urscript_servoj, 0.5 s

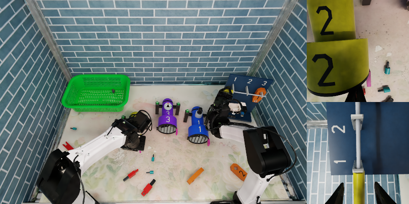R joints 11 105 53 53 43 89, 496 -327 214, 85 -53 0, 0 0 -100, 48. L joints -37 90 66 -54 -6 -28, 261 127 99, 23 -4 -97, -15 -99 0, 0. Camera -106 45 886, 63 0 -78, -1 -100 0
servoj([0.1836, 1.8325, 0.9207, 0.9254, 0.7438, 1.5611]) # right
rq_move(125) # right
servoj([-0.6405, 1.5672, 1.1438, -0.9413, -0.1072, -0.4908]) # left
rq_move(255) # left

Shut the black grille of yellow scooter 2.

servoj([0.1821, 1.8367, 0.9239, 0.9219, 0.7420, 1.5611]) # right
rq_move(139) # right
servoj([-0.6430, 1.5598, 1.1359, -0.9367, -0.0976, -0.4935]) # left
